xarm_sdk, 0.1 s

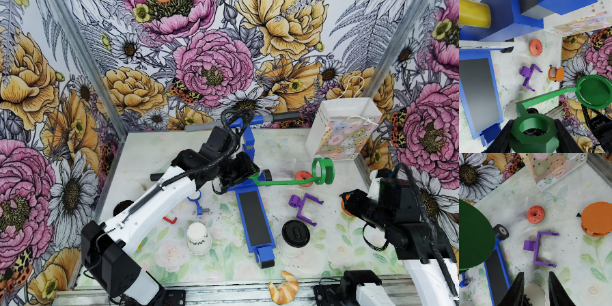R 221 -298 239, 74 5 -67, -32 -86 -40, 26. L 301 -8 268, 31 -67 -67, 3 -70 72, 43. Camera -109 72 860, 64 -2 -77, -3 -100 0
right.set_servo_cartesian([221.0, -297.9, 238.9, -149.0, -38.2, -40.6])
right.set_gripper_position(238)
left.set_servo_cartesian([300.8, -7.9, 268.5, 133.1, -11.4, 14.2])
left.set_gripper_position(388)

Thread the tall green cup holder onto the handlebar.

right.set_servo_cartesian([208.2, -318.9, 236.3, -166.4, -37.6, -22.3])
right.set_gripper_position(241)
left.set_servo_cartesian([313.2, 14.8, 253.9, 144.6, -18.8, 2.8])
left.set_gripper_position(269)
